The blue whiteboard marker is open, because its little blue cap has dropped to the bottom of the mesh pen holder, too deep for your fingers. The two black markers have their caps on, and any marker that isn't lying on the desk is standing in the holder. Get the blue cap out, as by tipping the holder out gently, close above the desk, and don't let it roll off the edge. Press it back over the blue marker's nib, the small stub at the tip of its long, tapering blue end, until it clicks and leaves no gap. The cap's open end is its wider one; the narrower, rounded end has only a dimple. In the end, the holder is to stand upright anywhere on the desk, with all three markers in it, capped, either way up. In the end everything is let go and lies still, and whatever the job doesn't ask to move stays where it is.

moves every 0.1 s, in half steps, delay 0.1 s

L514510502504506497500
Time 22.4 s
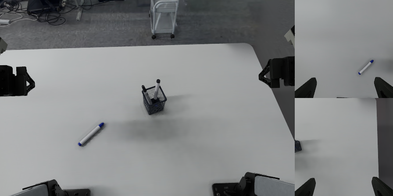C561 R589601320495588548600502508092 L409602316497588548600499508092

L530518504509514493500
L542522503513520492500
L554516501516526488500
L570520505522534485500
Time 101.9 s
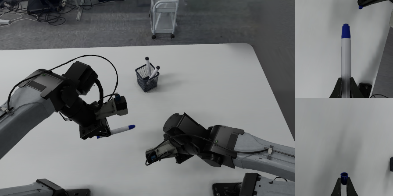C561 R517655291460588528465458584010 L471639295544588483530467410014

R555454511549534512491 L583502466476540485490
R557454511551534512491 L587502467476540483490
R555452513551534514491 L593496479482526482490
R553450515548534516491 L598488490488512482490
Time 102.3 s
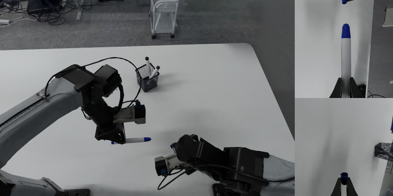C561 R524651288459579547472441576010 L482641290543583464512456411014

R544458518539532513491 L579484496492502485490
R546456518541532513491 L550488500491496491490
R545454512544532516491 L526496501492494497490
R519448510538530521491 L514502500494496499490
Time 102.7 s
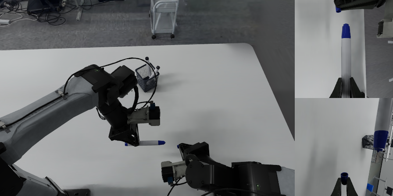C561 R529646286460564565481424563010 L493640288546578458503451413014

R494444517529528524491 L510506497494498501490
R479446520521524525491 L506508497
R470442514517518524491 L505510495494498501490
R468438512513516526491 L503512494494498501490
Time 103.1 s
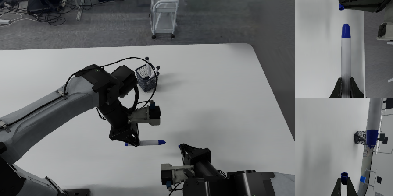C561 R529644285463555575487417554010 L493640288546578458504451413014

R470440510511514526491 L503514494494498503490
R477444509509512523491 L501514492494498503490
R483450508507510521491 L501514492494498503490
R489454509508508519491 L501514494494498503490
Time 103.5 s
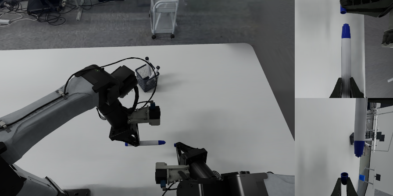C561 R525642286463551578492415552010 L493640288546578457504450413014

R493462507506508515491 L503512494494498503490
R499468506506506513491 L503512494
R501474506507506511491 L503512494
R505478505505504509491 L503512494
R505478507505506509491 L503512494
R505478507505506509491 L503512494
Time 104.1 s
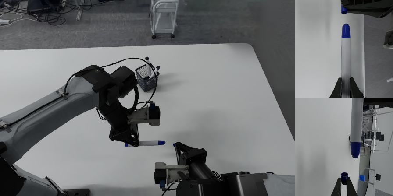C561 R525641285463551578493415552010 L493640288546578457504450413014

R505480507505506509491 L503510494
R505480507505506509491 L502508496
R505480507505506509491 L502506498
R505480507505506509491 L502504498
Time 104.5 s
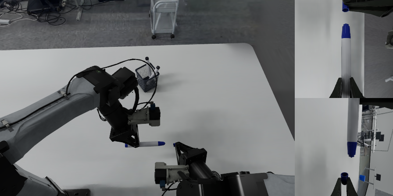C561 R525641285463551578493415552010 L493641287545578456506449414014

R505480507505506509491 L502504498
R505482505505504507491 L502504498
R503486504503504506491 L502504498
R502492502
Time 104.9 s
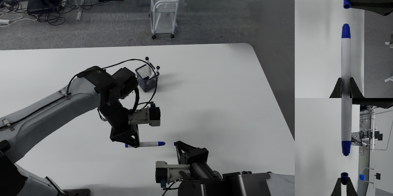C561 R525640286462549579495414551010 L493641287545578456506448414014

R500494502
R500496502
R500496502
R500496502
R500496502
R500496502
R500496502
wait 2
L506500501502502496490
L512500501507504495490
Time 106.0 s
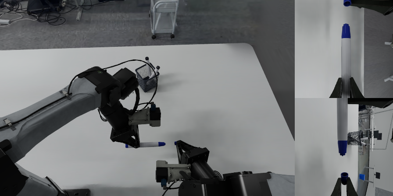C561 R526639286463548580497414550010 L493642287545578456505448415014

L516500500507506495490
L512498498504504497490
L506498499
hold
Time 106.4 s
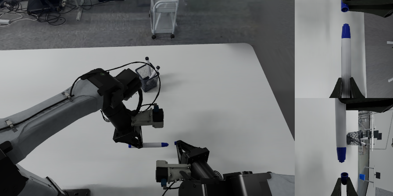C561 R525639286463548580497414550010 L496642287546578457502451413014

hold
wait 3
R502500500500500498491 L503498504504500499490
R504502499 L505498509504500497490
R494506499 L503500506
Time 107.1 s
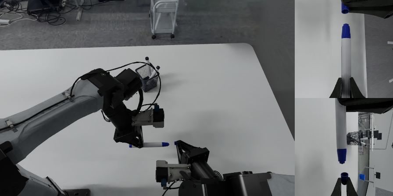C561 R525639286462547580497414550010 L496642287546578458502451413014

R486510498 L500502502
R480514498 L498504502
R486512498 L498504500
R486508498500500498491 L498504500
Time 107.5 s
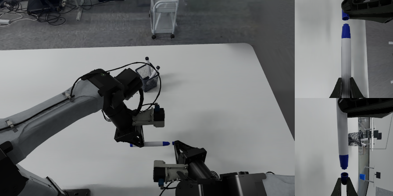C561 R524640286463547580498413550010 L497642288547578458502452412014

R484508498 L498502500
R480510498500498500491 L498504500
R480508498
R486506496
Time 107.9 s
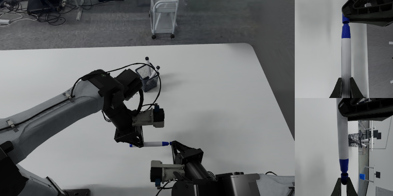C561 R522641286463547580498413550010 L496643288546579459503452412014

R488504497
R490498497500498504491
R492496497
R492496497
R492496497
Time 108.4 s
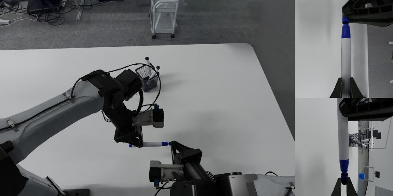C561 R522641286463547581498413549010 L496643288546579459503452412013

R493496495
R493496495 L502498498
R493498495 L502498498
R493498495 L502498496
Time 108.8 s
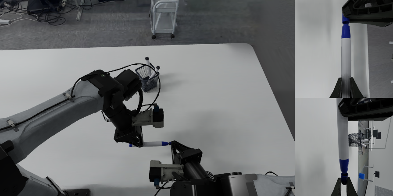C561 R522641286463546581498413549010 L496643288546578459502452412013

R493498495 L502498496
R493498495 L502498496
R493496495 L502496496
R493496495 L502496496
R493498495 L502496496
R493498495 L502496496
R493498495 L502496496
R490498497498502498491 L507496495500496502490
R488500499499508492491 L511494493499492506490
R472496484492500499491 L530476488497496494490
R455492470483490510491 L547456482493500477490
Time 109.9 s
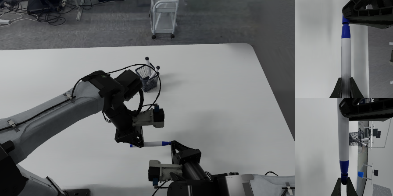C561 R521642287467547582497413549010 L496644288546579459504452412013

R441486456475480519491 L564436476491506463490
R424482444471474523491 L580416470486510450490
R426482446471474521491 L576416469486510450490
R428484447471474521491 L576418469486508452490
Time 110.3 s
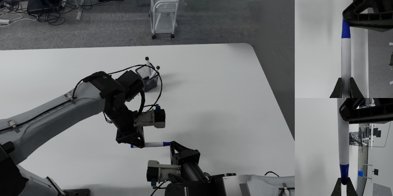C561 R521642286467547582497413549010 L497644288546579459505452412013

R443486459478480515491 L560432475489506462490
R458488468482486512491 L545448481491504473490
R456488468482486512491 L547448482492504471490
R467490478487490510491 L536458486495502479490
R474490485491494507491 L526468489496500485490
R481492490493496505491 L519474492497500490490
R481492490493496505491 L517476492497500490490
R487492492496498503491 L513480494499498494490
R491494495 L507484495500498496490
R492494497498500502491 L502488496500498500490
R498494500498502502491 L498492498502496502490
R502494502500504500491 L494494499501496504490
R503494504502504498491 L490498501503496508490
R503494504 L488498500503496508490
R503494504 L490498501503496508490
R503494504 L490498501503496508490
R505494505 L490498501503496508490
R503494504 L490498501503496508490
R503494504 L490498501503496508490
R503494504 L490498503503496506490
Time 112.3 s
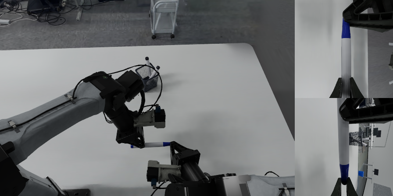C561 R521642286467547582497413549010 L497644287546579459505452413013

R503494504 L491498505503498504490
R503494504 L491500505503498504490
R505494505 L493500505503498504490
R503494504 L493500505503498504490
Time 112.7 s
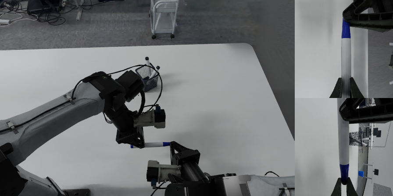C561 R521642286467547582497413549010 L497644287546579460505452412014

R503496504 L493500505503498504490
R503496504 L491500505503498504490
R503496504 L493500505503498504490
R503496504 L493500505503498504490
R503496504 L493500505503498504490
R503496504 L493500505503498504490
R503496504 L493502505501498504490
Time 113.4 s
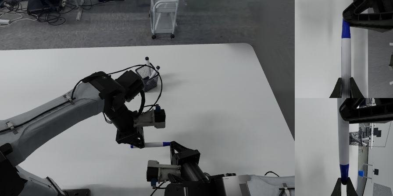C561 R521641286467547582497413549010 L497644287546579460505452412014

R503496504 L493502505
R503498504 L493502505
R504498502 L493502505
R504498502502502500521 L493502505
R504498502502502500521 L493502505
R502498502502502500516 L493502505
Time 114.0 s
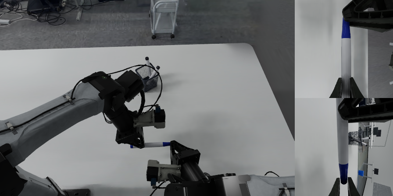C561 R521641286468546583498413548022 L496644287545580460506452412014

L499500506
R496506498 L499498506
R497506496 L500498504
R495508493496494498500 L500498504
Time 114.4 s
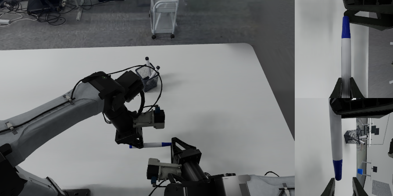C561 R522640287469545584500412547030 L496644287544580460506453412014

R493510491494492497500 L500498504
R507492473494492499515 L500498504
R520472454496494503516 L500498504
R523454444495496511508 L501498504
R533454450493500523500
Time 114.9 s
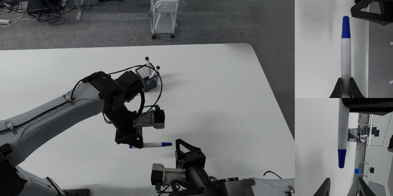C561 R525638283470546583492412546045 L496644287544580460507453412014

R550468456491502525500
R557480461489502523500
R547494480482508528500 L506484515510502499490
R539508497476512531500 L509470527518508500490
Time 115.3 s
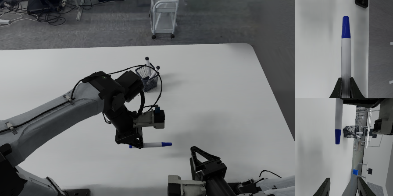C561 R535632277468545583493411545045 L496644287544581460507453412014

R543518509475512525500 L515456538524510499490
R551532514476510513500 L517456542528514500490
R550540522474508511500 L514454548534518502490
R542538532472508513500 L511452554537522507490
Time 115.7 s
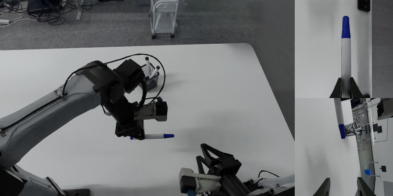C561 R540630279464546581514417553045 L497635293544585469504464407014

R528534522477502505500 L509470543529518508490
R522536519478496499500 L508470547533520508490
R517542522475494503500 L506466551537522511490
R514542514480490498500 L507474543529518510490
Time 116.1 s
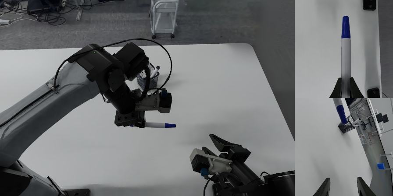C561 R546629286464548580536428559045 L498626300540590481498480402014

R511542511478484499500 L506474549533520510490
R502544514473484505500 L503474553536522515490
R505540521470486514500 L504470563542524519490
R494540515467480518500 L502472567544526522490
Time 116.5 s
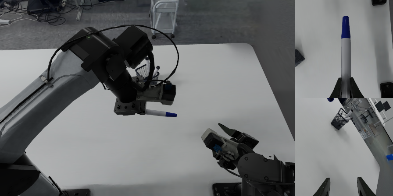C561 R553628293467549580552439559045 L498617307535593495491498400014

R482530514469474524500 L497484568545526526490
R472514515470470532500 L493494568545526530490
R466512516469468536500 L492502567542524532490
R460508517471466541500 L491508569542524534490
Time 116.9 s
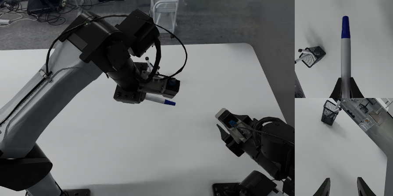C561 R560630301469555578567455558045 L497611316527595513479519404014

R456496513479466542500 L493512560536520531490
R455486506487468539500 L497512552531518528490
R459482505492472535500 L498510544527514526490
R467480508492478533500 L500512544525512523490
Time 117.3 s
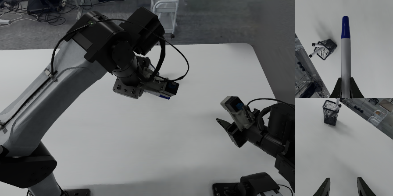C561 R561632306460559570573476563045 L495611322517595527468531411014

R477480521489484537500 L498524550526514532490
R484480532485488542500 L491538555525516541490
R479482520490486535500 L488542563528516548490
R471482502499482526500 L490542567530516550490
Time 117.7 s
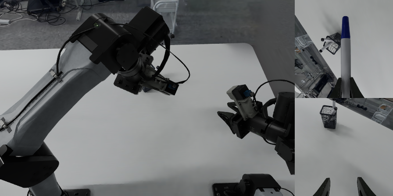C561 R563633312454560565578493562045 L495610329509591540460540418014

R468490486504480517500 L487532571534514551490
R472504482504482513500 L487526573534514551490
R476506483505484511500 L487524573534512553490
R476508485503484510500 L489526571531510556490
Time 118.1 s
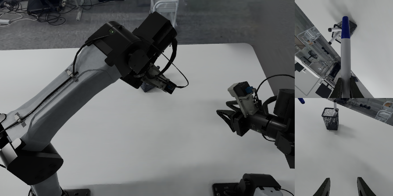C561 R562633312450559563577498563045 L494611338498584555449547428014

R478512485499486510500 L491528569531508558490
R478514485499486508500 L492526567531506558490
R478514485499486508500 L485524571529500560490
R478514485499486508500 L477522574526496562490
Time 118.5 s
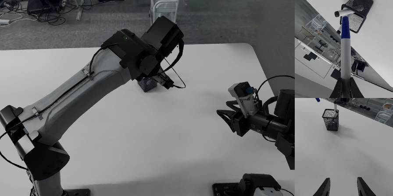C561 R562632312450558564577497563045 L494611350484568572436548440014

R479514487499486508500 L476524576526494564490
R479514487499486508500 L477526574524492564490
R480514485499486508500 L476528547514492552490
R480514485499486508500 L474546531505492543490
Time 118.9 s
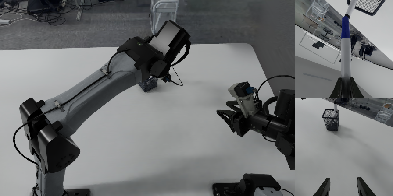C561 R562632312450558564577497563045 L495611361472550582426543448014

R479512487501486508500 L477556523502492532490
R478512485501486508500 L479562520503494527490
R478514485499486508500 L480560518501494524490
R478514485499486508500 L480554514499494524490
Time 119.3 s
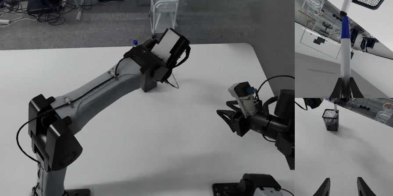C561 R562632312450558564577497563045 L494616364466544583423538449014

R479514487499486508500 L480540512499494520490
R479514487499486508500 L482540512500494518490
R479514487499486508500 L483540510498494516490
R479514487499486508500 L483534510498494516490
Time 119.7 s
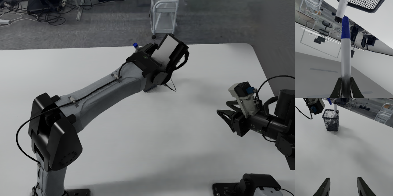C561 R562632312450558564577497563045 L494619365465541584422536449014

R479514487499486508500 L483530508498494514490
R479512487499486508500 L487524506497496510490
R483504490501488506500 L490520503497496508490
R487500492501490504500 L490518503497498506490
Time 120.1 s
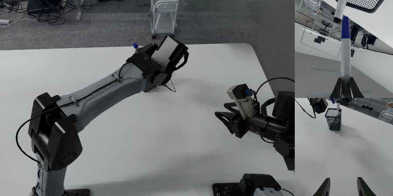C561 R560634311447558562576500565045 L493620365464541584421535450014

R491498495504492502500 L489518505497498506490
R492500497502494502500 L489518505497498508490
R494500497 L489516505497498506490
R494500497 L489516505497498506490
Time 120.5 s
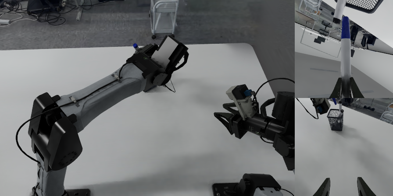C561 R560634311445557561575501566045 L493620365464541584421535449014

R494500497 L489516505497496506490
R494500497 L489516505497496506490
R494500497 L489516505497496506490
R494500497 L491514505
R494500497 L491514505
R494500497 L491514507
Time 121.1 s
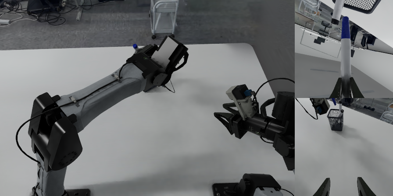C561 R560634311445557561575501566045 L493620365464541584421533449014

R496500498 L491514507
L491514507
L493512507
L493514507
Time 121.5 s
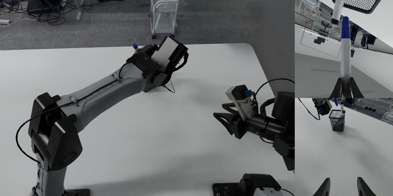C561 R559634311444556560573501568045 L493620365464541584421533449014

L493512505
L493512505
L493512505
L488542513499496506490
L484570518501492510490
L480590518496492516490
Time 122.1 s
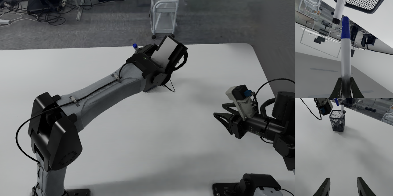C561 R559634311443556560573501568045 L493621366464540584422536449014

L486604514494494517490
L497606512494496513490
L504602513495498509490
L510600513495498507490
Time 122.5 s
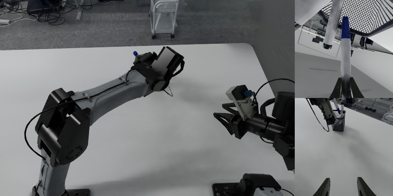C561 R559634311443556560573501568045 L493634368462540583422534448014

L507588509495498507490
L502576502495498507490
L502540496498500504490
L507510493498504502490
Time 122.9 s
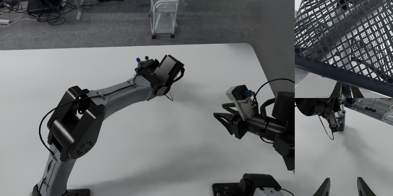C561 R559634311443556560573501568045 L494644370461540583421533447014

L507504493498504500530
L505506493498502502530
L503506494500502502520
L503504494
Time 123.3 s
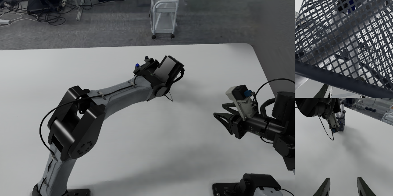C561 R559634311443556560573501568045 L494644370461541583421532447042

L503504494
L503506494
L501506494
L501506494
L512476471502500500500
L525448449508498499500
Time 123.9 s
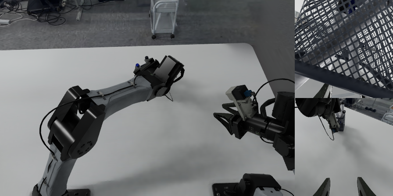C561 R559634311443556560573501568045 L494645370461541583421532447042

L533432428511498495500
L542414421516498488500
L529420443518496486500
L515438445518494486500
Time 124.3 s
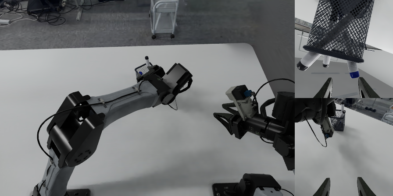C561 R559634311443556560573501568045 L498642359460542582419527447042

L502456436515494492500
L499468425513496496500
L501474444511498495500
L500478454511498495500
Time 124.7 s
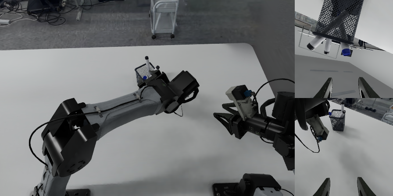C561 R559634311443556560573501568045 L499637350460540582420529447042

L495480457508498497500
L496480453508498497500
L502478456509500495500
L501478462509500495500
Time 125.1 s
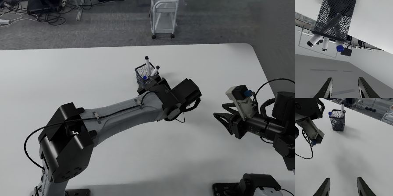C561 R559634311443556560573501568045 L499637344460540582421530447042

L498480468508500497500
L498482471508500497500
L499482474508500499500
L499484480506500499500
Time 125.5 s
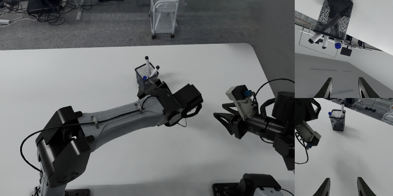C561 R559634311443556560573501568045 L499636340460540583421531447042

L500484486506500499500
L503488488502502498500
L505494489498504498500
L507494489
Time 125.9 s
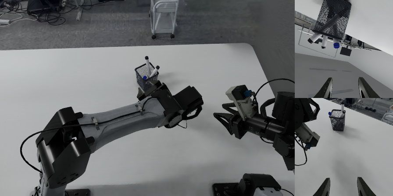C561 R559634311443556560573501568045 L499636339460540583421531447042

L507494489
L507492489
L505490489
L505490489
